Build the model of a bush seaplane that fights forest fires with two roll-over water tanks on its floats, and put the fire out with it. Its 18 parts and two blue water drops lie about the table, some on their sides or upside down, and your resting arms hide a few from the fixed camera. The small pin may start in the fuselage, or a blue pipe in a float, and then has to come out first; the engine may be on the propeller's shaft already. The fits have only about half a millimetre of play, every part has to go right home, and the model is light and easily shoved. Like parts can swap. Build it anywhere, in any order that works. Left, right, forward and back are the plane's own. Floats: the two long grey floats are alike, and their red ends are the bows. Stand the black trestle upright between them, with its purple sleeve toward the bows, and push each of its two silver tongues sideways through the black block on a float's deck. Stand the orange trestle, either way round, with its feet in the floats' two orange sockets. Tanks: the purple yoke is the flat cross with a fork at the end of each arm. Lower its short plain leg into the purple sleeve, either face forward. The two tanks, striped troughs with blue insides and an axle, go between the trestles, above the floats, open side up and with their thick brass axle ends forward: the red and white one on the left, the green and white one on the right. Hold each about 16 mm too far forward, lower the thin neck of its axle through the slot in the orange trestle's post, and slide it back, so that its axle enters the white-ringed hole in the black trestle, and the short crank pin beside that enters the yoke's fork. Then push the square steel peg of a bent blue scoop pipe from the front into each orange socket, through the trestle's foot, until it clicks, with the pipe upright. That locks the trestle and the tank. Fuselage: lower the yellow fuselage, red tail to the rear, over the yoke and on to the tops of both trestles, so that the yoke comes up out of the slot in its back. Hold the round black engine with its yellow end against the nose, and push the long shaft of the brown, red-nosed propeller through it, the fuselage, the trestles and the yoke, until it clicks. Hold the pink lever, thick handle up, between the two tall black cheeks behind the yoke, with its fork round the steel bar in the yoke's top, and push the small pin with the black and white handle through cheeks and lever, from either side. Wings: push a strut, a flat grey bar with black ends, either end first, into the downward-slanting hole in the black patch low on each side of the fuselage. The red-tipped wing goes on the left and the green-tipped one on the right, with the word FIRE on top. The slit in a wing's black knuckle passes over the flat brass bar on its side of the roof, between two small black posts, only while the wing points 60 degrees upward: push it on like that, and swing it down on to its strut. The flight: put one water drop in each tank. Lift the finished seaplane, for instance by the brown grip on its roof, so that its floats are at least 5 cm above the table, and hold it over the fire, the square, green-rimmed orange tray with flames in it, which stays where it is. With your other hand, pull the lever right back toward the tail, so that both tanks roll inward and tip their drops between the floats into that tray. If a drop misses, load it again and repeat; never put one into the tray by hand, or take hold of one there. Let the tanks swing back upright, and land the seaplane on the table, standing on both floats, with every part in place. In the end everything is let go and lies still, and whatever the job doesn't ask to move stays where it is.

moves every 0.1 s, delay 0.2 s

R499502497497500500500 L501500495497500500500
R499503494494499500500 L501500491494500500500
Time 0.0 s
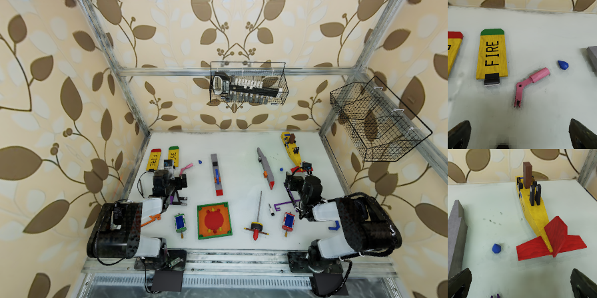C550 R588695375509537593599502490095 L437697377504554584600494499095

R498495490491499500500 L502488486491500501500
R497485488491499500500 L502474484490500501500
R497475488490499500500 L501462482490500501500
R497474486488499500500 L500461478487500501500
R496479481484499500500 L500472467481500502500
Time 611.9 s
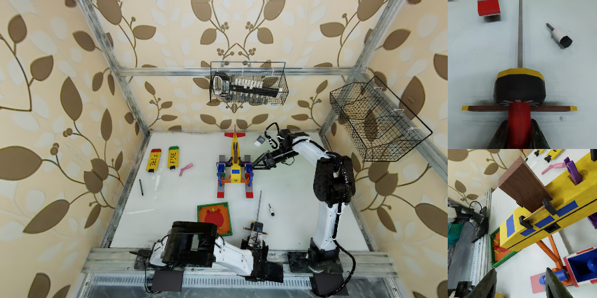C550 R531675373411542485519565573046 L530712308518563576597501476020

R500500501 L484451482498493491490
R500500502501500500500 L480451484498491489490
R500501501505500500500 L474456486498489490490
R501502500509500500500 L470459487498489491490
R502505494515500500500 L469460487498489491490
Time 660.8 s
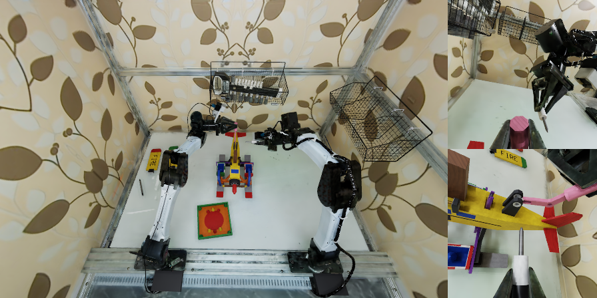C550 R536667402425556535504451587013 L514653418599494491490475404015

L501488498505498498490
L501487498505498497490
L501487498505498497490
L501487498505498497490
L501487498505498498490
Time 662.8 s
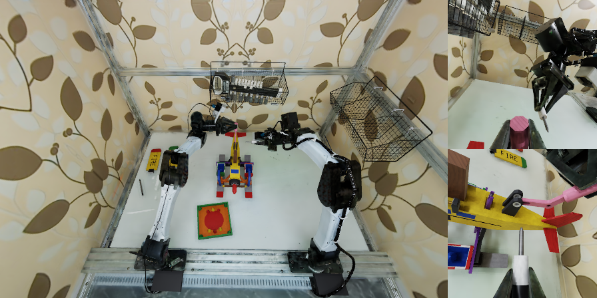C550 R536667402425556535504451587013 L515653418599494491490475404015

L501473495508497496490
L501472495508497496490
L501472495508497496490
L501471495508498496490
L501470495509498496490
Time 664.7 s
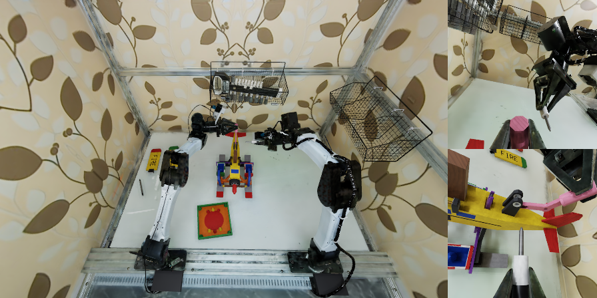C550 R536667402425556535504451587013 L515655418600494492491473404015

L499489498503500499490
L499487497503500499490
L499483496504500499490
L499482496504500499490
L498481495504500499490
L498481495504500499490
L499481495504500499490
L498483496504500499490
L499485496504500499490
L499486496503500499490
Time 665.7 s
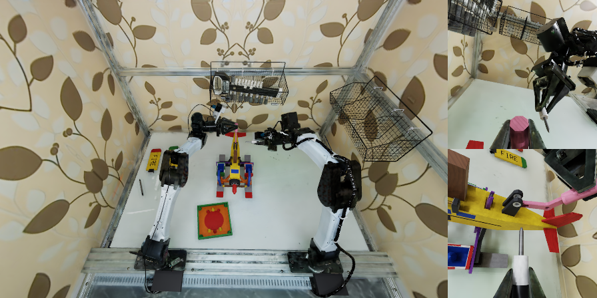C550 R536667402425556535504451587013 L515654418600494492491474404015

L499486496503500499490
L499486496503500499490
L499486496503500499490
L499486497503500499490
L499486497503500499490
L499489497
L499493498
L499494499
L499495499
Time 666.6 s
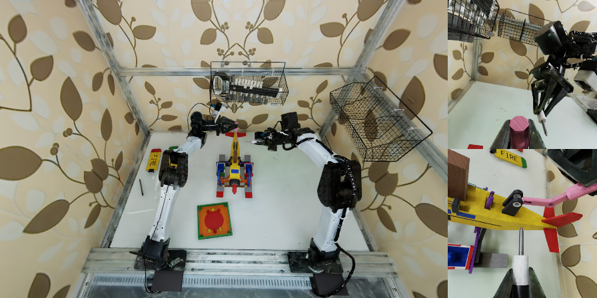C550 R536667402425556535504451587013 L515651418599493492491476403015

L499495499
L499495499
L499495499
L499495499
L499495499
L499497499
L500498500
hold
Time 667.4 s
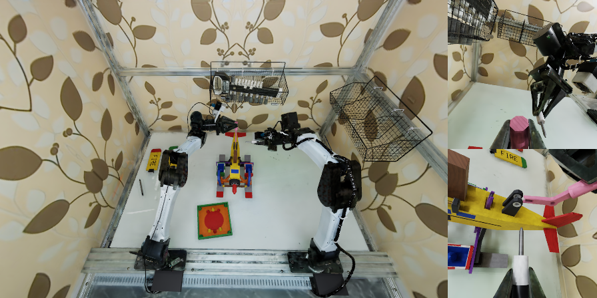C550 R536667402425556535504451587013 L515650417599493492491477403015

hold
L499499500501499500490
L499499499501498499490
L499500498
L500500497501497498490
L500500497501498499490
L500500496
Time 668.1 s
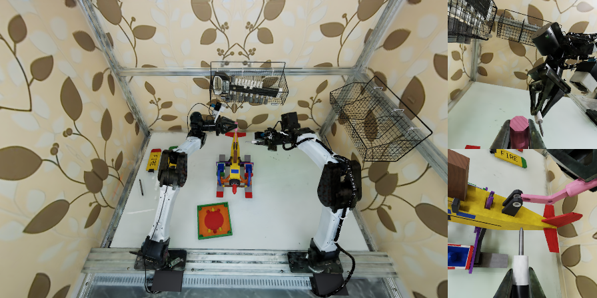C550 R536667402425556535504451587013 L515651416599493492491476403015

L500499497
L500499497
L501499499502498499490
hold
L501499501502498499490
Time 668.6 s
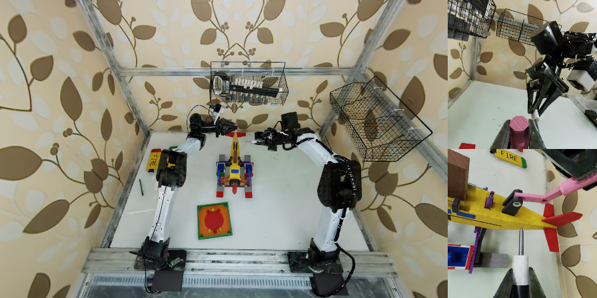C550 R536667402425556535504451587013 L514652414600493493491475404015

L501498502503499499490
L501499502502499499490
L501498502
L501499502
L501499502
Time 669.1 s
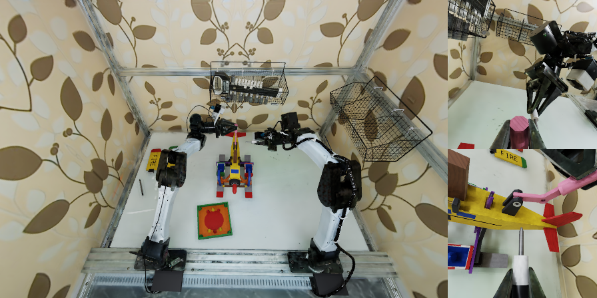C550 R536667402425556535504451587013 L514651414600493493492475404015

L501499502
L501499502
L501499502
L501499502
L501499502
L501500501
L501501499502499499490
L500502496
L500504493
L500505493
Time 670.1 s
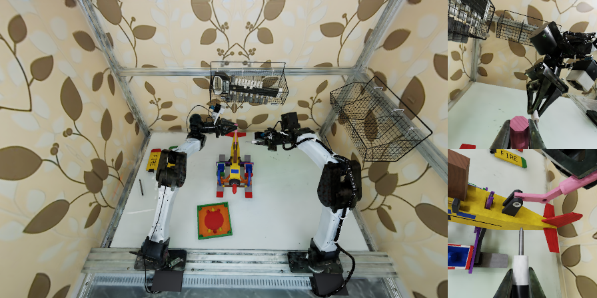C550 R536667402425556535504451587013 L514651414599492494492477403015

L500503492
L500501492501499499490
L500501492
L500501493
L501501493
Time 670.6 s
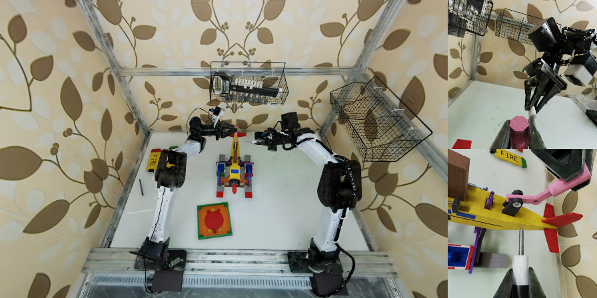C550 R536667402425556535504451587013 L514653412600492495493476403015

L501501495
L501500496
L501500497
L501500497
L501500497
